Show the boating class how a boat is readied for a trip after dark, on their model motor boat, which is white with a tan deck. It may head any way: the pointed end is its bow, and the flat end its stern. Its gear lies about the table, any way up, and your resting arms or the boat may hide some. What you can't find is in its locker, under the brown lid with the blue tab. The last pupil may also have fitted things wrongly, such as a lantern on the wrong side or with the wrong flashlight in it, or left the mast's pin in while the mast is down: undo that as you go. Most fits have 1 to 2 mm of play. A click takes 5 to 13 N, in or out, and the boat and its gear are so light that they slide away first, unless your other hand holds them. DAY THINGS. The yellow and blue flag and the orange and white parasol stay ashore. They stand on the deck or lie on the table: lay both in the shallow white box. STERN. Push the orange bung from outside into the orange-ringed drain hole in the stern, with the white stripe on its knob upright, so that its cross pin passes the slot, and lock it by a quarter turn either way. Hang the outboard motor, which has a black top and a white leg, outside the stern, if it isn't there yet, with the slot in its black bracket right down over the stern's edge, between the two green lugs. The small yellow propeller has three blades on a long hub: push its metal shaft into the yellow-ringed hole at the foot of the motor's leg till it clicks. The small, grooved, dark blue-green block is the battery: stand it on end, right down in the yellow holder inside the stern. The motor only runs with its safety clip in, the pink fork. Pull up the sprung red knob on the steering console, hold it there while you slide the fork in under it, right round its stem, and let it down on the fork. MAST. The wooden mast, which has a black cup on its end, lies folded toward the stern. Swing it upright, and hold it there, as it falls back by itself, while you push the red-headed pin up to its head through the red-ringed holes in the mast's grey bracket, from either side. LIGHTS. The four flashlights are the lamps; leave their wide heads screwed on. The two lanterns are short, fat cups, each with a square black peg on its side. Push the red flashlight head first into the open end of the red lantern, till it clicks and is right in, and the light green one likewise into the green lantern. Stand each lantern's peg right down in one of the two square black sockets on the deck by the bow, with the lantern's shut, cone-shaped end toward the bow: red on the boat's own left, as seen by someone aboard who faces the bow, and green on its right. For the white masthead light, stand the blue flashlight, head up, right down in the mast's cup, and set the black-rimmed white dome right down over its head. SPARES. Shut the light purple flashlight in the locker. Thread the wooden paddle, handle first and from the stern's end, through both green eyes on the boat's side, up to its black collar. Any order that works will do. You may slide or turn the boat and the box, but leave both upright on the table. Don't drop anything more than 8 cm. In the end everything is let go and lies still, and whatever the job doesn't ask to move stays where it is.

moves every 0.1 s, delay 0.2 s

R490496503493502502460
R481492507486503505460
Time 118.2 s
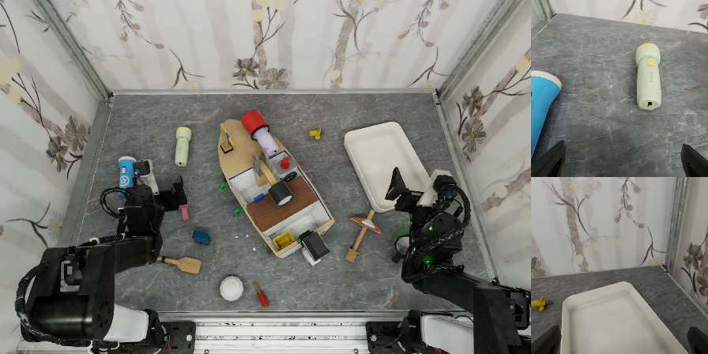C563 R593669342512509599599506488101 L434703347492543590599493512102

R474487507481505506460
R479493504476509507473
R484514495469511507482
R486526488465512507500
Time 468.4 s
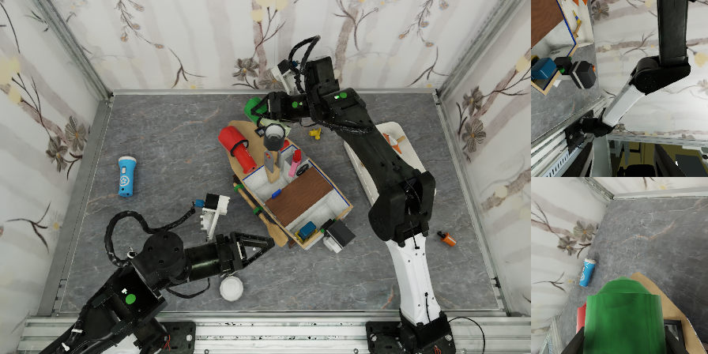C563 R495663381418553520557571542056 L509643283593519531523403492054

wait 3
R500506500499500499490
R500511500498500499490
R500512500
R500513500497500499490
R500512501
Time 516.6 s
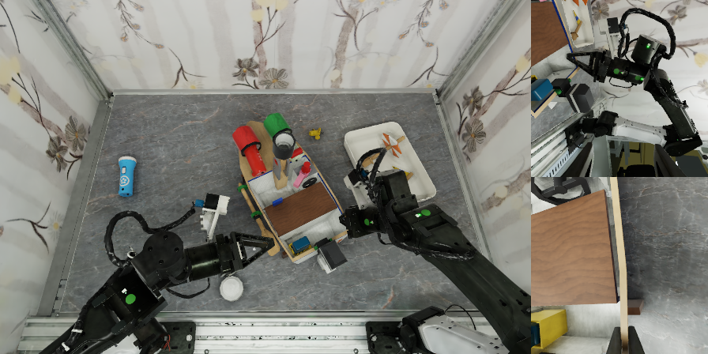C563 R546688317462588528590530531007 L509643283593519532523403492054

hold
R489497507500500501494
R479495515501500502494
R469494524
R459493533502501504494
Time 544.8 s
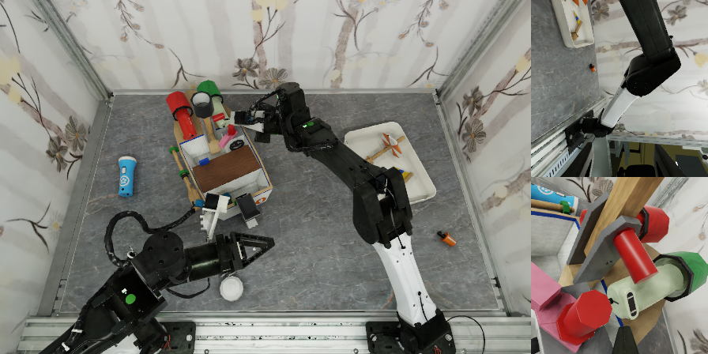C563 R478679379414540533508448585000 L509643283593519532523403492054

R490501493501497501500
R491502493
R493503494
R497504496
R498504497
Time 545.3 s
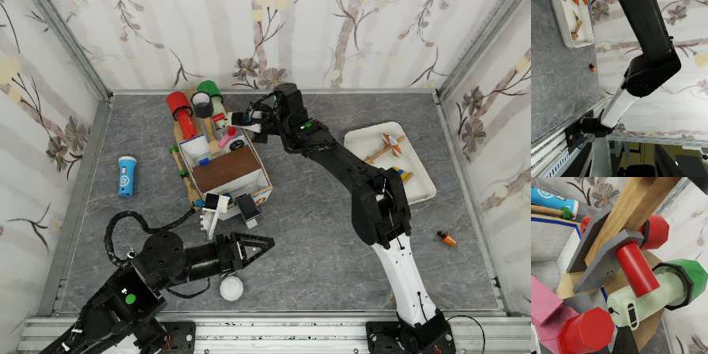C563 R476678378414539533508446584000 L509643283593519532523403492054

R498504497
R498504497
R498504497
R498504497
R499504498
R499504498
R499504498
R499504499
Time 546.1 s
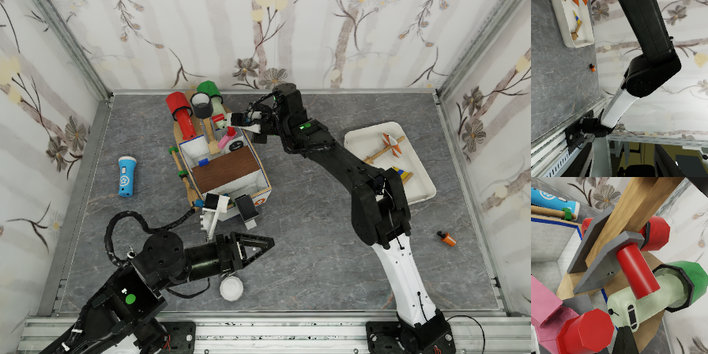C563 R475678377413538532507446584000 L509643283593519532523403492054

R500504500
R500504500
R500504500
R500504500
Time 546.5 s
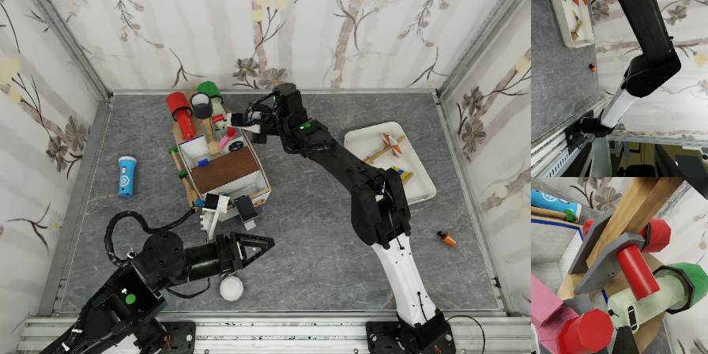C563 R475677377413538531507446584000 L509643283593519532523403492054

R500503501
R501502502
R499502500
R497501499
R495501499
R493501499
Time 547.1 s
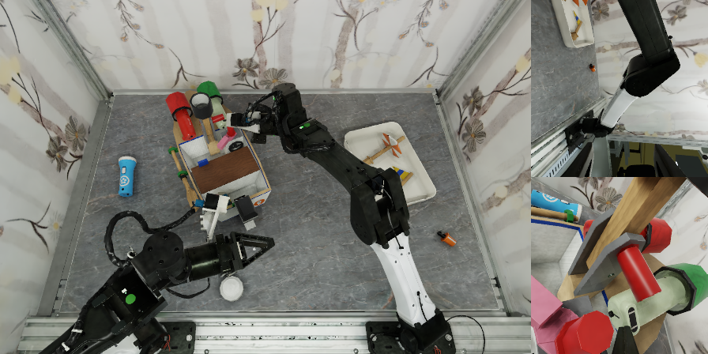C563 R475678377413538531506447584000 L509643283593519532523403492054

R492502501
R492502502
R493502505
R494502507
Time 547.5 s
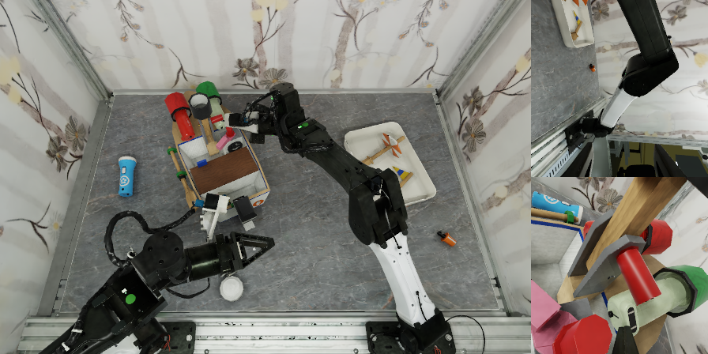C563 R473678377412538529505447584000 L509643283593519532523403492054

R496501509499503499500
R498501511499504499500
R500501511499504499500
R502501510500505499500
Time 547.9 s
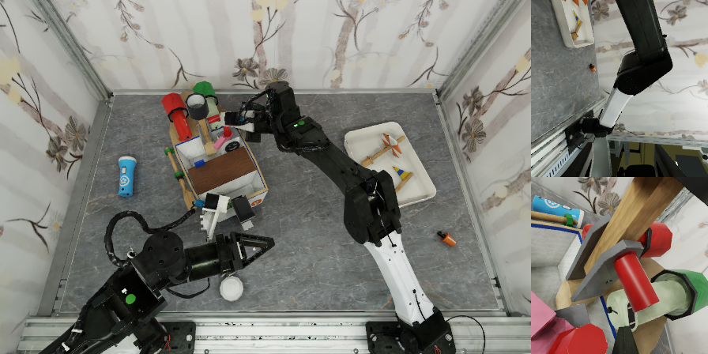C563 R471677377412538528504447585000 L509643283593519532523403492054

R504502510500505499500
R505502510500506499500
R505502510500506499500
R505502510500506499500
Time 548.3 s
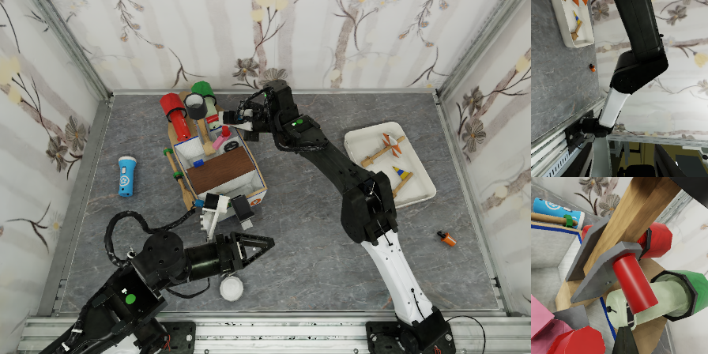C563 R470677377411538527503448585000 L509643283593519532523403492054

R505501509500506499500
R505501509501505499500
R505501509501504499500
R505501507501503499500
R505500507501503499500
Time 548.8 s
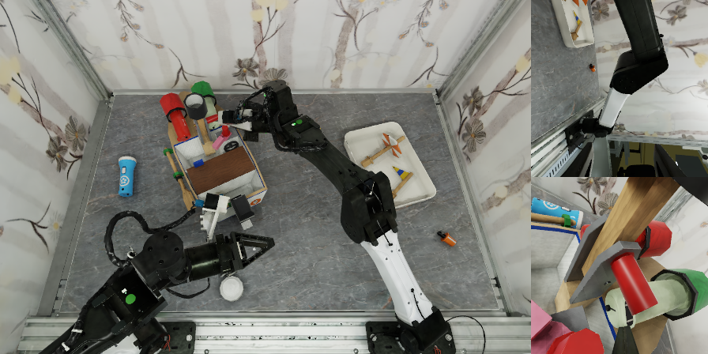C563 R469677378412538527504448586000 L509643283593519532523403492054

R505500507501503499500
R505500506
R504499504
R502498501
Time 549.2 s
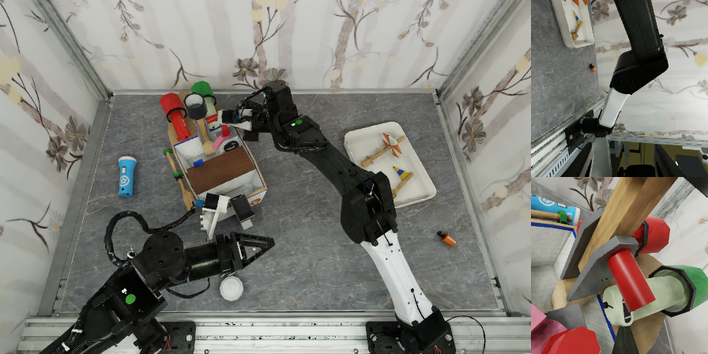C563 R470678379413539530506448585000 L509643283593519532523403492054

R501498499
R500498498
R500498498
R499498498
R499498497
R499498497
R499498498
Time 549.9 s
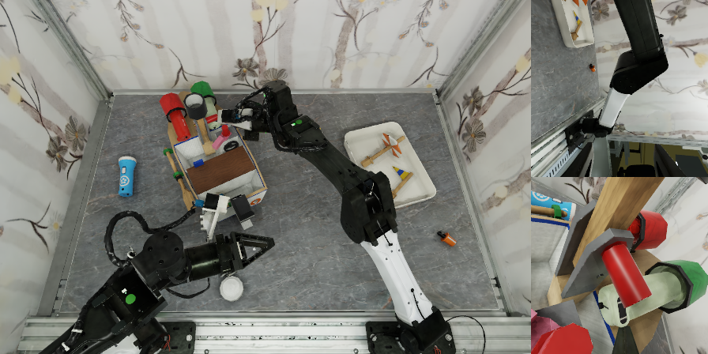C563 R470678380414540532507447585000 L509643283593519532523403492054

R499499499
R500499499
hold
hold
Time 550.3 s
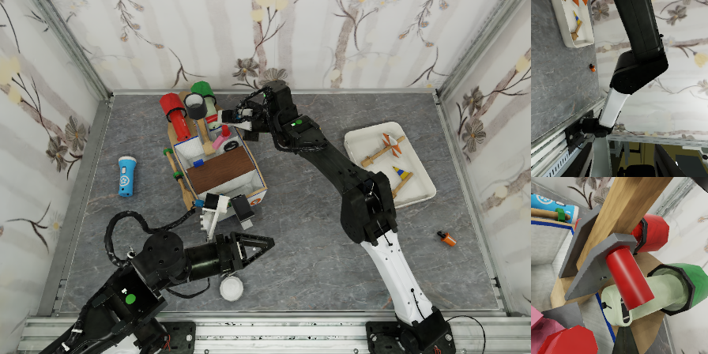C563 R470678379413539530506448585000 L509643283593519532523403492054

R506499503
R511499505499501499500
R523494503
R533490501
R534485499
R538462496
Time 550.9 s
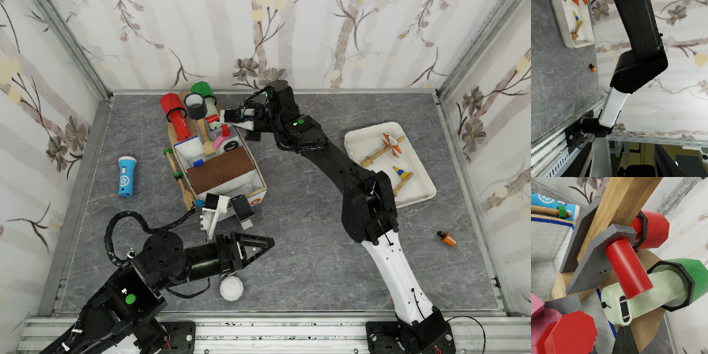C563 R473680379413540529506450586000 L509643283593519532523403492054

R543450493504500501500
R533453493504499502500
R521460495505499502500
R508474495504499501500
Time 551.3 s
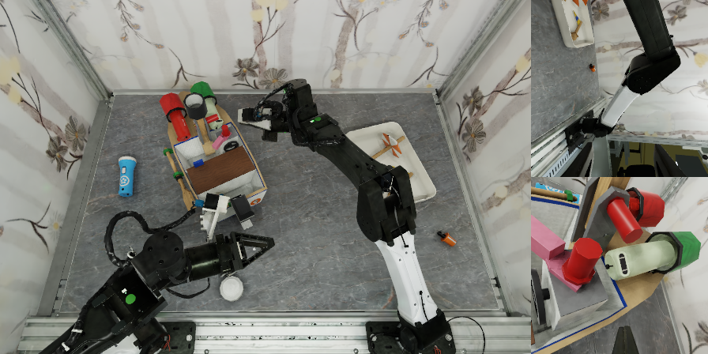C563 R486675379414542530507452587000 L509643283593519532523403492054

R503487494
R501489493
R501487494
R501487494
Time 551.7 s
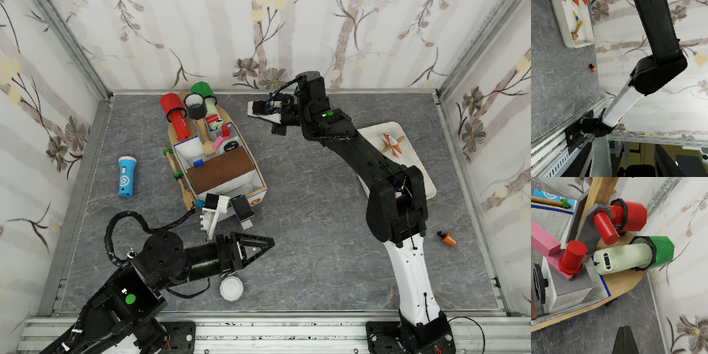C563 R488672380414540531507450586000 L509643283593519532523403492054

R500486496
R500490498
R499497499
R499503500
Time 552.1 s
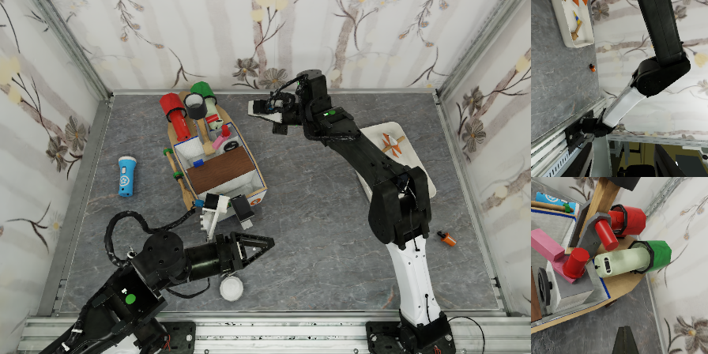C563 R489669379413540531507449586000 L509643283593519532523403492054

R500504501
R500503501
R500503502
R500503502
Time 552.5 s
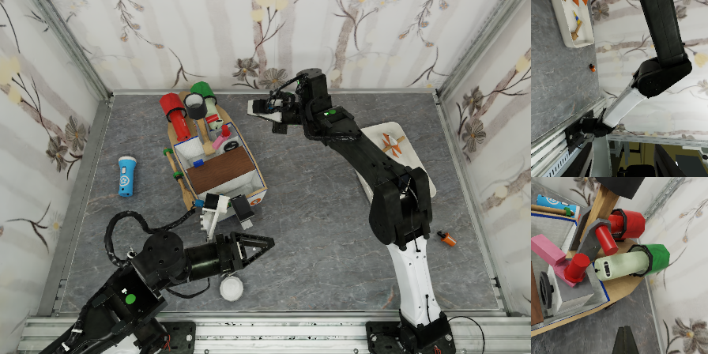C563 R489668378413540530507449586000 L509643283593519532523403492054

R500503502
R500503502
R500502502
R500502501
R513505494497503497540
R526508487495506495540
R538508481493508493529
R530495487497506495505
R534487491499507496500
R538492489497508495500
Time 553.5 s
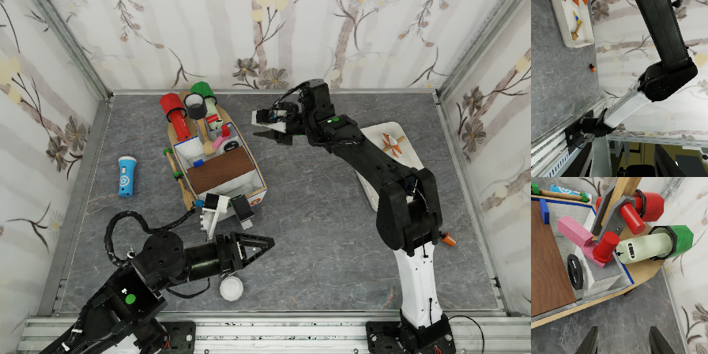C563 R493674372417547529506456590042 L509643283593519532523403492054

R544503481493509493500
R534502487495507494500
R534502486495508494500
R536503484494508493500
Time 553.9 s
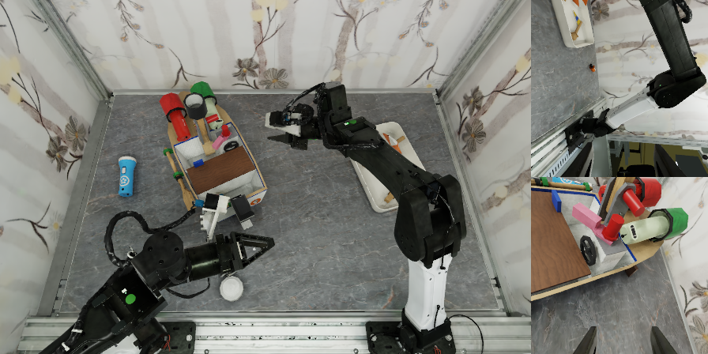C563 R503673368421553533510459591043 L509643283593519532523403492054

R543507478492509492500
R535502486495507494500
R535502485495507494500
R537505482494508493500
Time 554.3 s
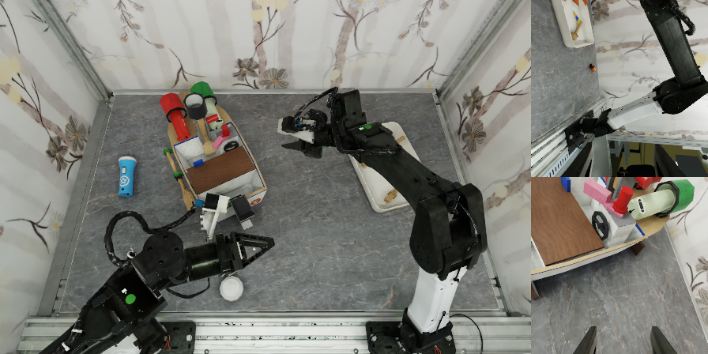C563 R513674363427560534514464592043 L509643283593519532523403492054

R543510476492509491500
R535506482494507493500
R535505483494507493500
R537507481493507493500
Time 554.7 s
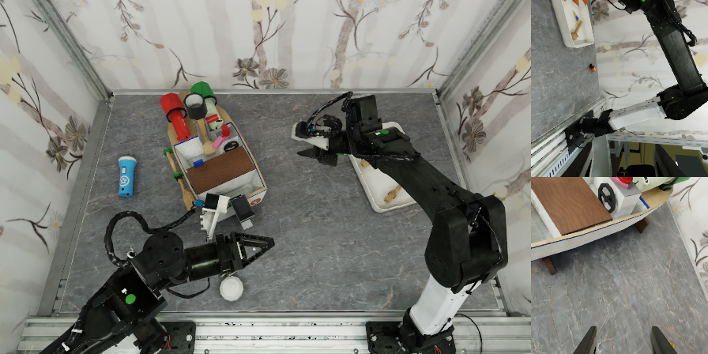C563 R523675358434566535519469593043 L509643283593519532523403492054

R544511475491509492500
R535507480493507494500
R534507480493507493500
R535508478492507493500
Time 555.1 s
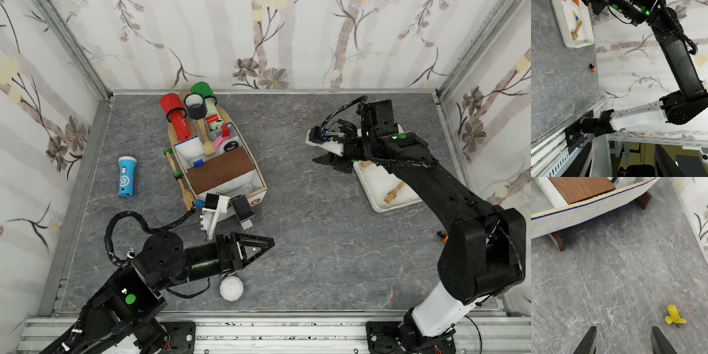C563 R533677354441572536523473593043 L509643283593519532523403492054

R543512473490508491500
R535509478492506493500
R535509478492506493500
R535510475491507493500
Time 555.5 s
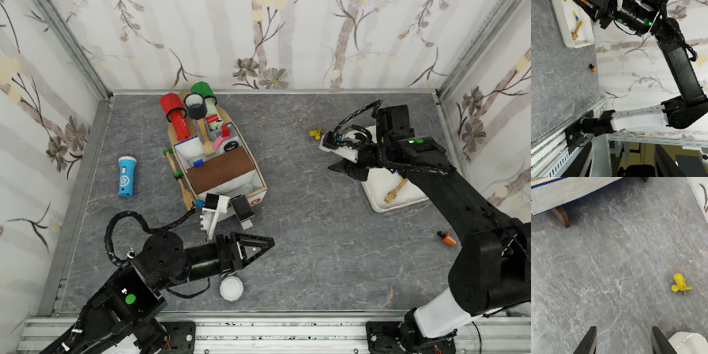C563 R543678349448578535528477593043 L509643283593519532523403492054

R543513471490508492500
R534509477492506493500
R533509476492506493500
R534510474491506493500
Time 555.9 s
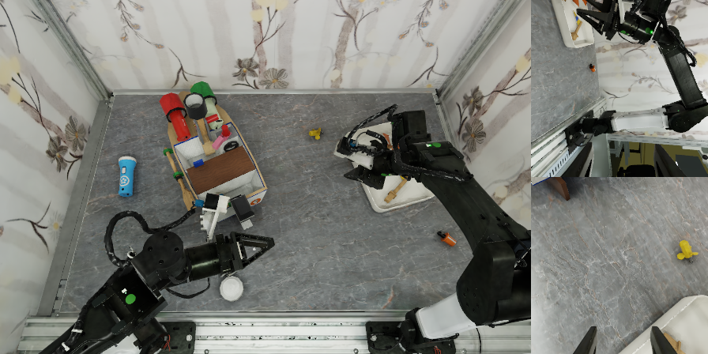C563 R553680344455583533534481592043 L509643283593519532523403492054

R542512470489508492500
R534509475491506493500
R533509474491506493500
R534511471490506493500
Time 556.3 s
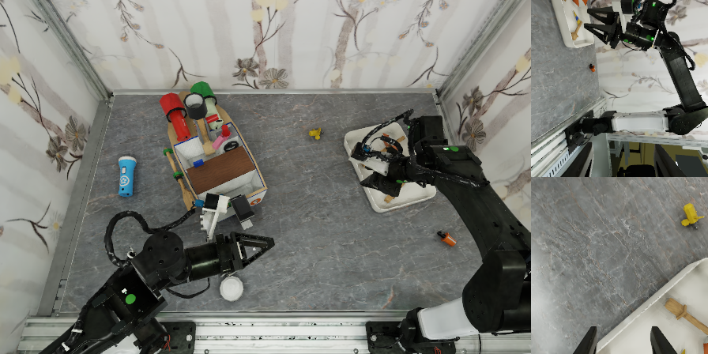C563 R563682339463588531539485591043 L509643283593519532523403492054

R541512468489508492500
R532510473491506493500
R530510472491505493500
R533510471490506493500
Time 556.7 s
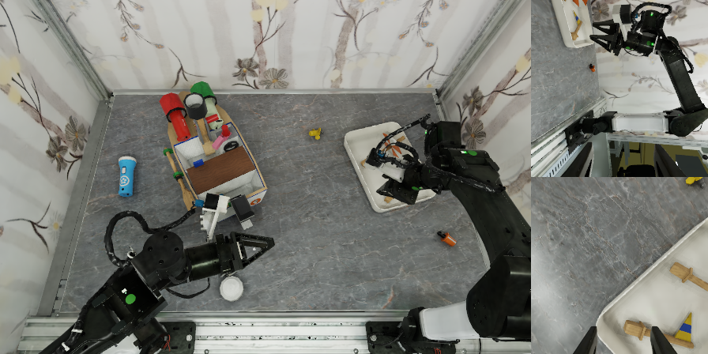C563 R574684334471592527545488588043 L509643283593519532523403492054

R541511467489508492500
R532509472490506494500
R529509471490505494500
R531510470490505494500
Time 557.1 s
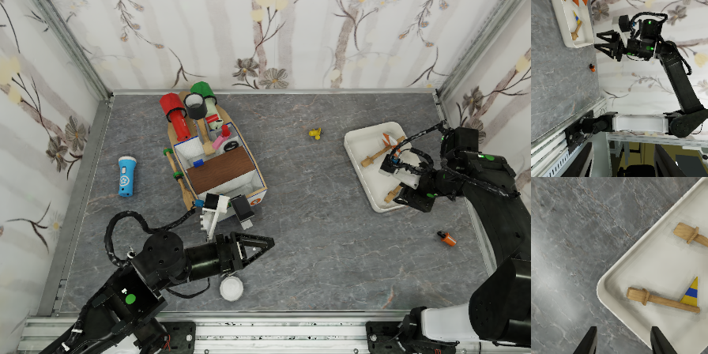C563 R584686329479595523551490586043 L509643283593519532523403492054

R539511466489507493500
R530509471490505494500
R528508470490505494500
R530508469489505494500
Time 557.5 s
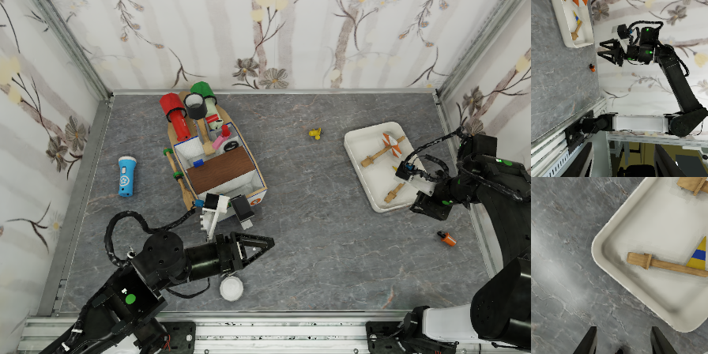C563 R595688324487597518556492582043 L509643283593519532523403492054

R537510466488507493500
R528509470490506495500
R526510470489505495500
R525511470489504495500
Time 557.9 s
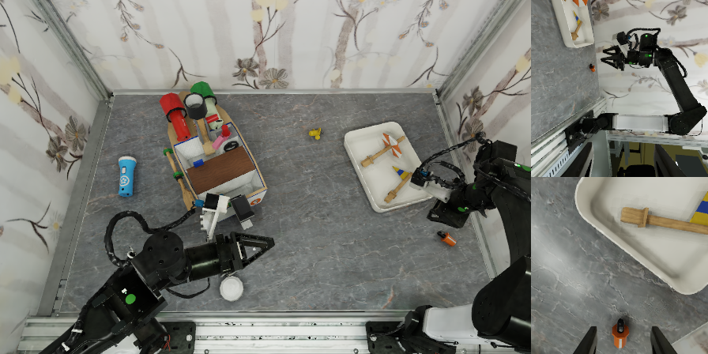C563 R605689319495599513562493579043 L509643283593519532523403492054

R528512470488505495500
R525512471488505496500
R515512476490503498500
R510514479491502499500
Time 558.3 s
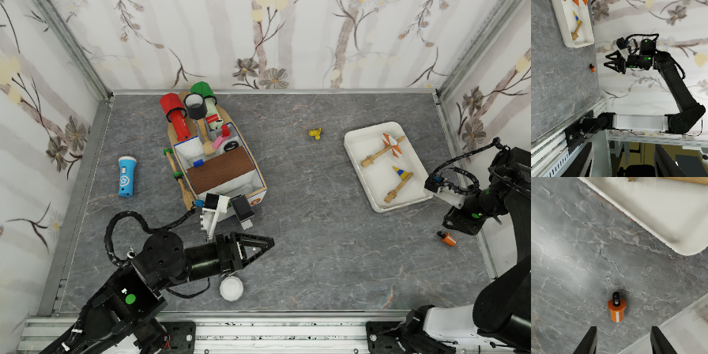C563 R615691313503600508566492575043 L509643283593519532523403492054

R508516481491502500500
R507517482492502500500
R507517483492502501500
R506515485493502500500
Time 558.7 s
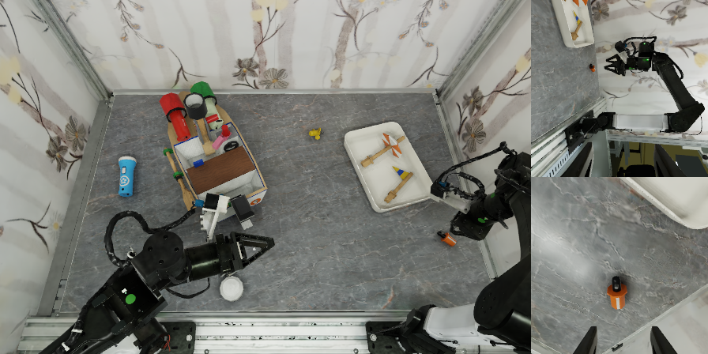C563 R618692310505600504567494574043 L509643283593519532523403492054

R506514487494502500500
R506515487494502500500
R506515486494502501500
R504513487494501501500
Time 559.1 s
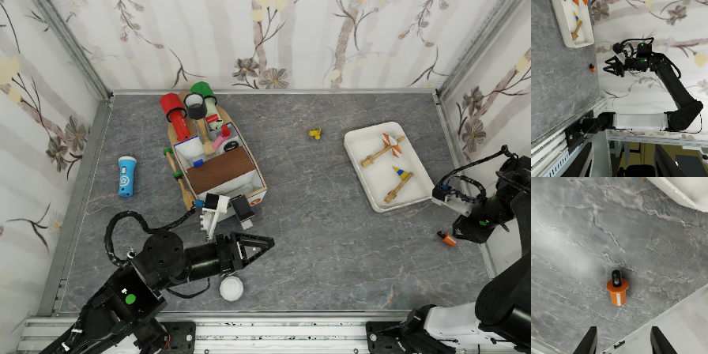C563 R621695309506600502568495573043 L509643283593519532523403492054

R501511489495500501500
R499509490495500502500
R498509490495500502500
R498508490495500502500
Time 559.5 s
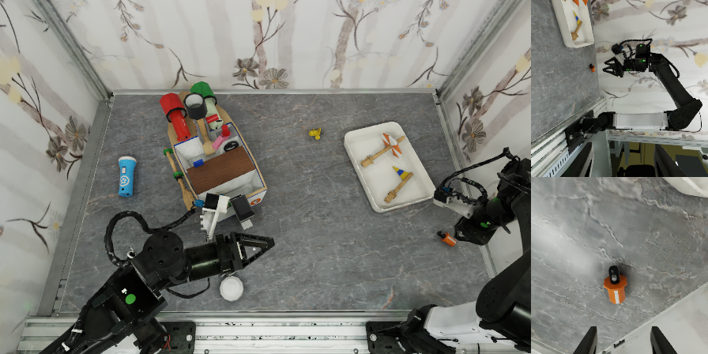C563 R622696308507600501569495572043 L509643283593519532523403492054

R498508490495501502500
R498507490496501502500
R499505492497501501500
R499502496
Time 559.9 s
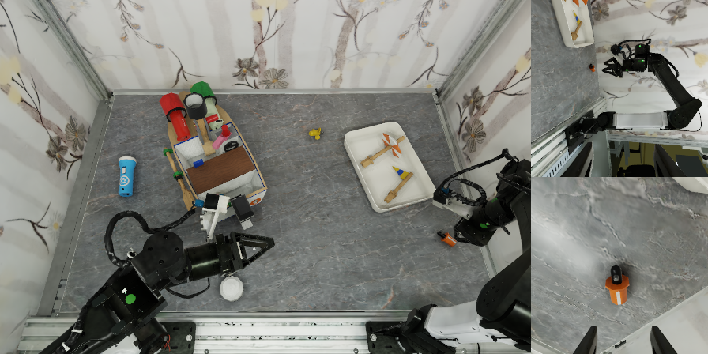C563 R622697307507600499569496572043 L509643283593519532523403492054

hold
hold
hold
R499512500502497504500
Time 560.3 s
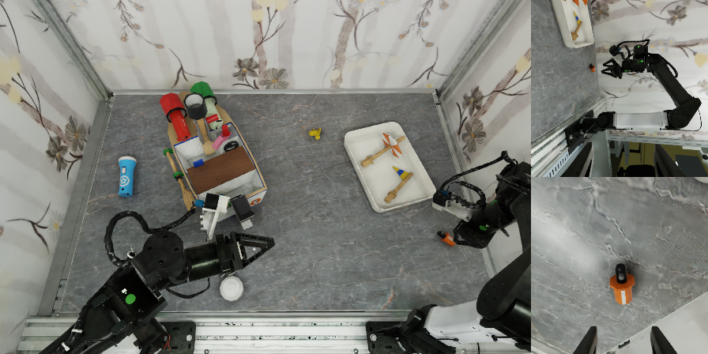C563 R622698306506600497569498572043 L509643283593519532523403492054

R499521500504494506500
R500527502506492508500
R500524507508492507500
R501515512509493505500
R501511513508495502500
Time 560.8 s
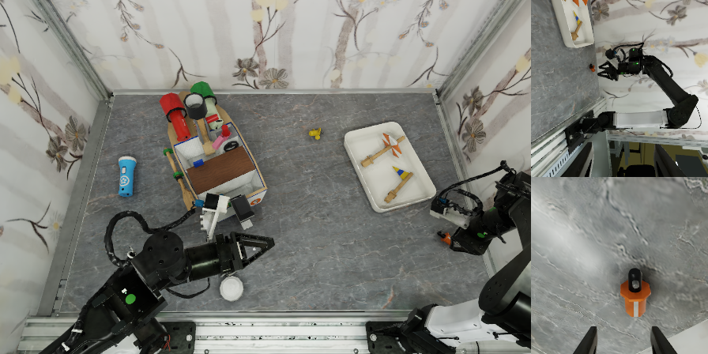C563 R622704303500600497567502574043 L509643283593519532523403492054

R501509511506497501500
R500510509505498501500
R500510507504499501500
R500509507503499501500
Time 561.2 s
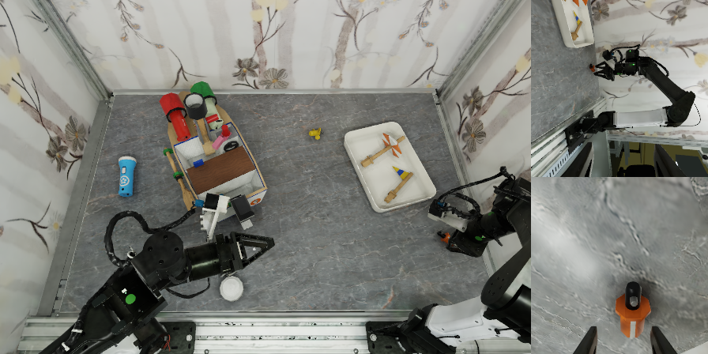C563 R622708304498600501564501577043 L509643283593519532523403492054

R501509507503499501500
R501508507503499500500
R500506506503499500500
R500503506503500501500
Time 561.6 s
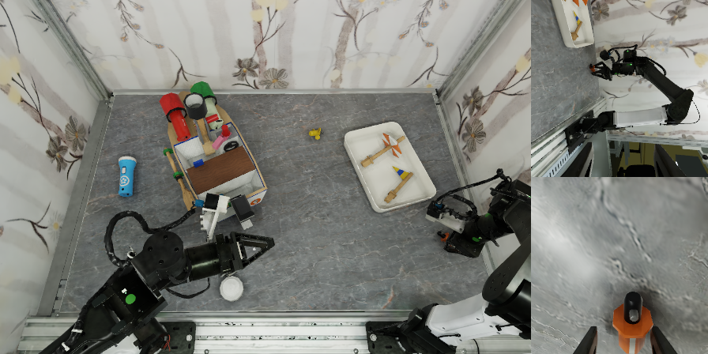C563 R622711304498600501563501577043 L509643283593519532523403492054

R500501506503500501500
R500500505503500501500
R500500505503500501500
R500499505503500501500
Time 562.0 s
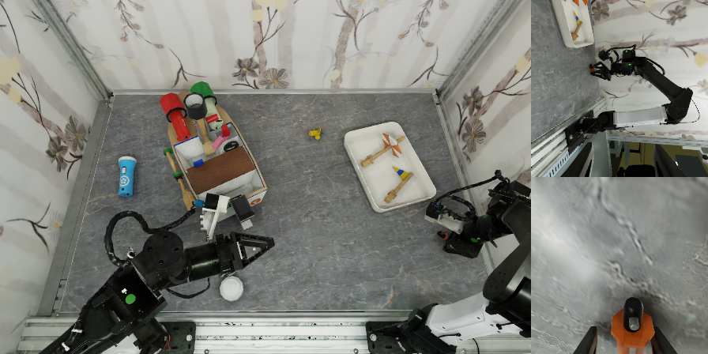C563 R622712305498600501563501577043 L509643283593519532523403492054

R499499504
R500500503
hold
hold
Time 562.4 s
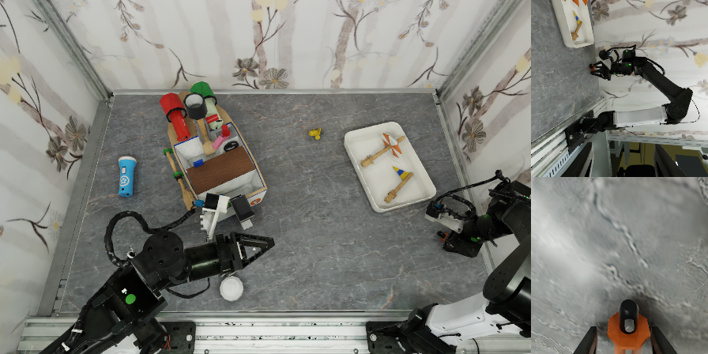C563 R622712306497600503563500577043 L509643283593519532523403492054

hold
hold
hold
R500500500500500500460
R500500500500500500460
